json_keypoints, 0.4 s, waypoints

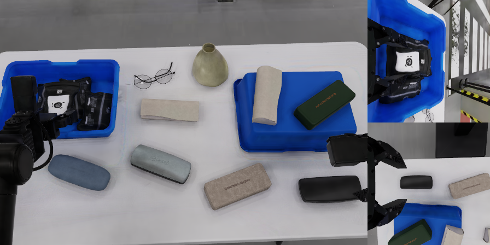R 363 -371 143, 9 1 -100, 100 3 9, 83. L 587 335 59, 70 1 -71, 1 -100 0, 70. Camera 136 7 852, 46 -1 -89, -3 -100 0
{"right": {"points": [352.6, -372.3, 262.9, 311.6, -372.9, 138.9, 414.3, -369.9, 147.8]}, "left": {"points": [502.4, 333.5, 144.6, 587.2, 289.8, 59.1, 586.1, 379.4, 59.2]}}

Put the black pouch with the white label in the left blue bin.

{"right": {"points": [352.5, -372.4, 262.9, 311.8, -373.0, 138.9, 414.1, -369.9, 147.9]}, "left": {"points": [502.4, 333.6, 134.1, 587.4, 292.9, 48.9, 586.4, 376.0, 48.8]}}
